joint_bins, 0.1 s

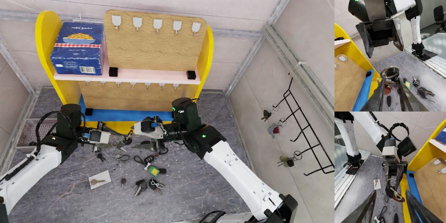R joints 31 86 80 -29 -51 -43, 274 8 326, 5 94 -35, 97 4 25, 59. L joints -16 91 58 4 80 51, 290 49 274, -13 -99 -6, -90 15 -41, 26. Camera 1 2 861, 57 -16 -81, -9 -99 14

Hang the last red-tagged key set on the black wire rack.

132 132 131 128 133 129 165 128 128 128 128 128 128 43
